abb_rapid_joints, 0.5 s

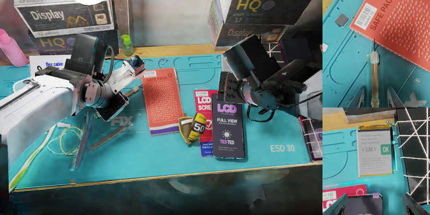R joints 31 105 65 -31 19 37, 365 -156 51, 44 -12 -89, -17 -98 5, 79. L joints -19 109 63 -23 15 35, 368 141 18, 24 -35 -91, -83 -55 -1, 34. Camera 107 92 653, 34 -8 -94, -9 -99 5
T_ROB_R: MoveAbsJ [30.7,104.9,65.4,-31.2,19.5,36.7], vmax, fine, tool0;
T_ROB_R: g_MoveTo 79.3;
T_ROB_L: MoveAbsJ [-18.8,108.9,63.0,-23.5,14.8,35.0], vmax, fine, tool0;
T_ROB_L: g_MoveTo 34.4;

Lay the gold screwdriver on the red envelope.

T_ROB_R: MoveAbsJ [25.9,110.7,70.7,-25.3,16.3,29.3], vmax, fine, tool0;
T_ROB_R: g_MoveTo 77.7;
T_ROB_L: MoveAbsJ [-18.5,110.5,61.6,-22.5,15.2,35.6], vmax, fine, tool0;
T_ROB_L: g_MoveTo 33.7;
